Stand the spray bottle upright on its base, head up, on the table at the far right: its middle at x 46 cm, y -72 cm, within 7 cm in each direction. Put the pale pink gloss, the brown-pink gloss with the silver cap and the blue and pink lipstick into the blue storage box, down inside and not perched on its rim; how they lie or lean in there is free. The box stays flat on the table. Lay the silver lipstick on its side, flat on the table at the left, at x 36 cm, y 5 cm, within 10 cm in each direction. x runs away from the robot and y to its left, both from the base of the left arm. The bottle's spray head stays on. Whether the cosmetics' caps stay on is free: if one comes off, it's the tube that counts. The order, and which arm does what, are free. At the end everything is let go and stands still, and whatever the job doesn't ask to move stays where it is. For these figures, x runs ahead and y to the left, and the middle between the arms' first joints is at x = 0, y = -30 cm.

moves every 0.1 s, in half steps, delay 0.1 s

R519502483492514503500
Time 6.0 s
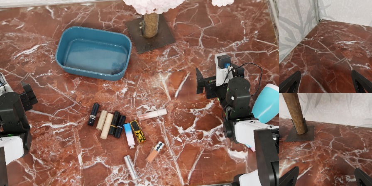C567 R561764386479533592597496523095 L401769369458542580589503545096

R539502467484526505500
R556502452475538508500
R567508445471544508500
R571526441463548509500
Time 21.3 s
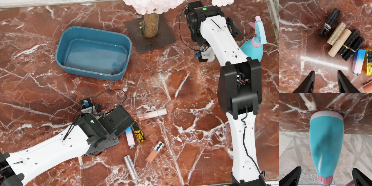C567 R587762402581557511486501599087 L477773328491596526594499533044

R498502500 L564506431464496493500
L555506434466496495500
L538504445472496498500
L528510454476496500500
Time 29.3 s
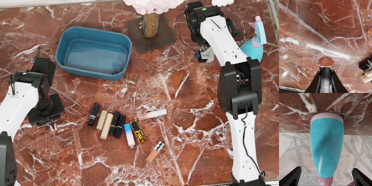C567 R587762402581558511486501599087 L433775346499600497592502540020

L445486542504512498490
L434486553504510498490
L442486546504508498490
L447498542502510498490
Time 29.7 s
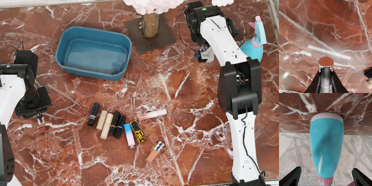C567 R587762402581558511486501599087 L424775352499600498592502539020

L445508542502510498490
L440514547502510498490
L449510542504508498490
L465516537508508499490
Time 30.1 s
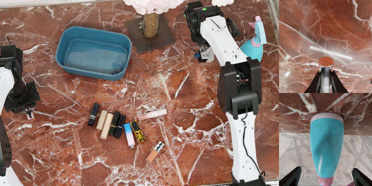C567 R587762402581558511486501599087 L415779356500600494592502538020

L481520533508510499490
L486526531508508499490
L486528527506506498490
L488524521506504498490
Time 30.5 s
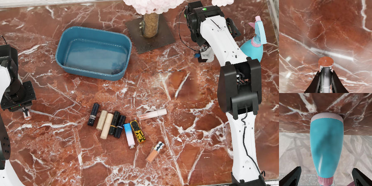C567 R587762402581558511486501599087 L413783358500600495593502536020

L491520517506504498490
L493518515506504498490
L491516515506504498490
L491516515
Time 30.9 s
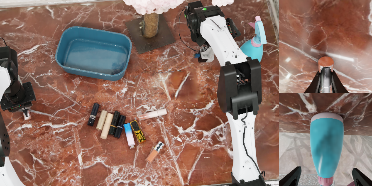C567 R587762402581558511486501599087 L412787359500600497593502536020

L491516515
L493512513
L495508512
L497504510
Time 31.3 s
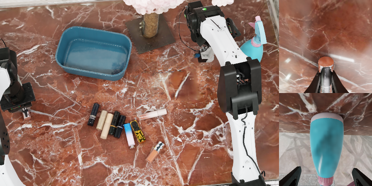C567 R587762402581558511486501599087 L411788360500600497593501536020

L497504508
L498504506
L500504506
L500504504
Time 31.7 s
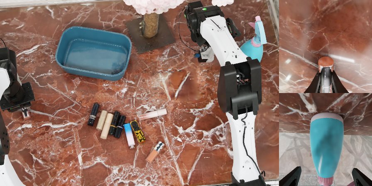C567 R587762402581558511486501599087 L410788361499600498594501535020

L502504502
L502504502
L502504502
hold
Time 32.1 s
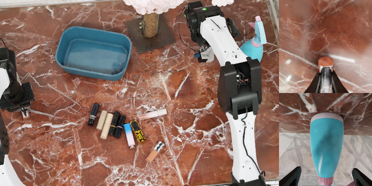C567 R587762402581558511486501599087 L410788361500600498594501534020

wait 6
L500502502498500500524
L500502502498500500524
L500502502500500500520
L500500500500500500500
hold
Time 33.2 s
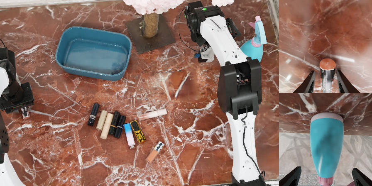C567 R587762402581558511486501599087 L410789361500600497594501535043

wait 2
L508454497
L516408495
L541400487
L564404477502502500500
L585416461502504500500
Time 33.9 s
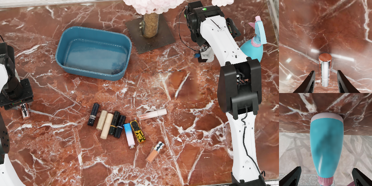C567 R587762402581558511486501599087 L413782361500600497594501533043

L565434465
L561452461
L567466459502496500500
L580470454
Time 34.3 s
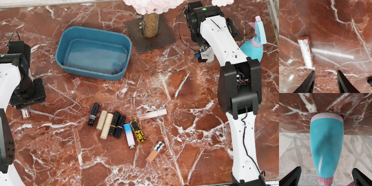C567 R587762402581558511486501599087 L423778358500600496595501530043

L569464465
L566462471508496501500
L566464471508494501500
L577468464506494500500
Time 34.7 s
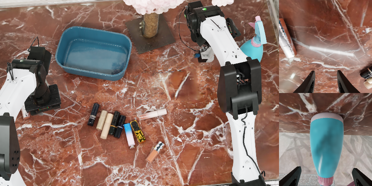C567 R587762402581558511486501599087 L436778353500600495596502528043

L564468471508496501500
L564468471508494499492
L567468469508494499492
L577466468508494499495
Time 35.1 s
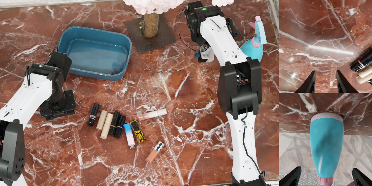C567 R587762402581558511486501599087 L447778348499600494596503526036

L564466473508496499500
L562468473508494497495
L566468471508494497495
L577468468508494497500
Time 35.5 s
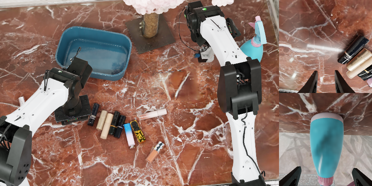C567 R587762402581558511486501599087 L458778344498600494597503525031

L566466473508496497500
L564466477508494497500
L570466479508494497500
L582468476508494497500
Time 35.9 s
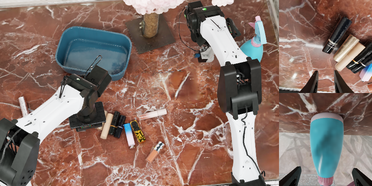C567 R587762402581558511486501599087 L469777340498600496597503523031

L566474477506496498500
L562478475504494500500
L564478475504494500500
L572476476504494498500
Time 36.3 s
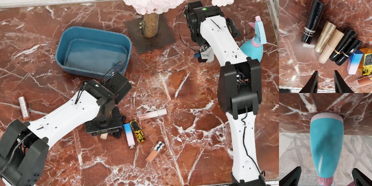C567 R587762402581558511486501599087 L481777337498600497598502521031

L562476473
L544484475502494500500
L534490481502492500500
L529494482502494500500
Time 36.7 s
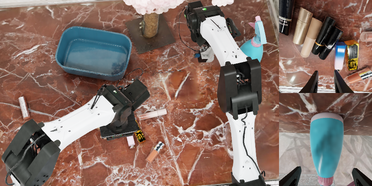C567 R587762402581558511486501599087 L489778334499600498598502520031

L529492484
L529488490
L526484496504496496500
L524482496504496496500
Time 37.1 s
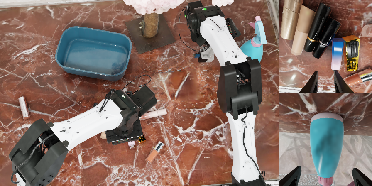C567 R587762402581558511486501599087 L493781331497600497598503521031

L522482496504498496500
L523484492
L523482494
L518480495504498496500
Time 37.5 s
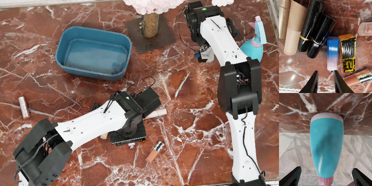C567 R587762402581558511486501599087 L495782330497600497598503520031

L514478497504496496500
L510476499504496496500
L508476499
L508476497
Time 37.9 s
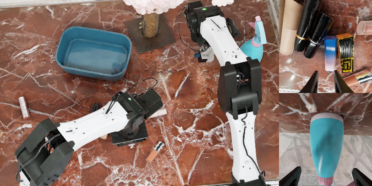C567 R587762402581558511486501599087 L496782330497600497598503521031

L508476497
L506476496
L502480498
L498482498
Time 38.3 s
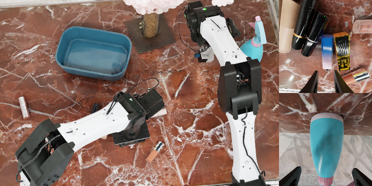C567 R587762402581558511486501599087 L497781330498600498598502522031

L496486498
L498486500
L498490502
L500496502
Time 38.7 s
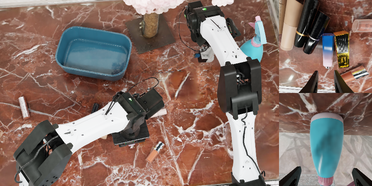C567 R587762402581558511486501599087 L497779330499600498597502522031

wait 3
L500516504
L500528504
L500538506
L498538504
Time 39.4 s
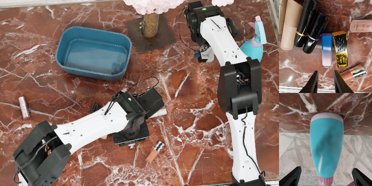C567 R587762402581558511486501599087 L498780330500600499597500522031

L494542502
L494542502
L492546499
L492548499
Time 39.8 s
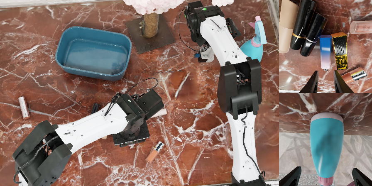C567 R587762402581558511486501599087 L498781331501600500597499522031

L492550499498500506500
L492552499498500506500
L492548499496500506500
L492542499496500506500
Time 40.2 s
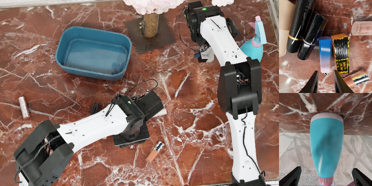C567 R587762402581558511486501599087 L498784331501600501597499522031

L492536499496500506500
L492534497496500506500
L490534497496500506500
L490534497496500506500
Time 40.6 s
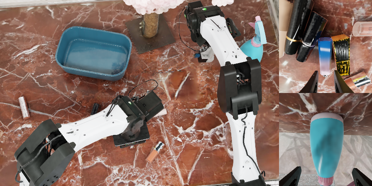C567 R587762402581558511486501599087 L498785331501600500597499522031

L490528497496500506500
L494516498
L498506500
hold
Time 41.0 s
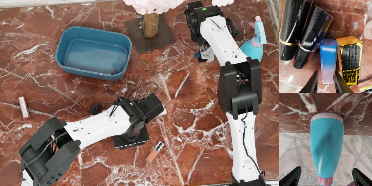C567 R587762402581558511486501599087 L497789330499600499597502522031

hold
L504498500500504500495
L508498503500508500495
L508498503500506500492
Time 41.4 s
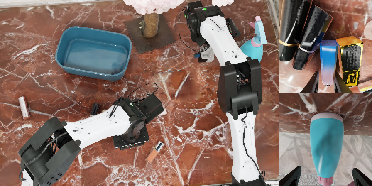C567 R587762402581558511486501599087 L497789330498600498598502522026

L506496504500504500494
L508494505502502498491
L506492504502502498494
L506492504502502498481
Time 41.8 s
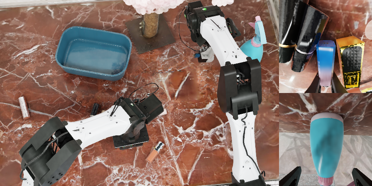C567 R587762402581558511486501599087 L497789330498600498598502520019

L506492504502502498481
L506494504502502498482
L506494504
L506494504
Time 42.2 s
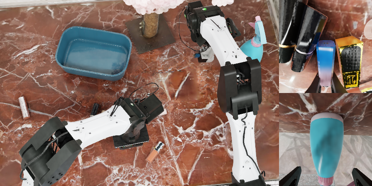C567 R587762402581558511486501599087 L497789330498600498598502520019

L504476502
L502458500
L498426500500494500490
L494400498502490498490
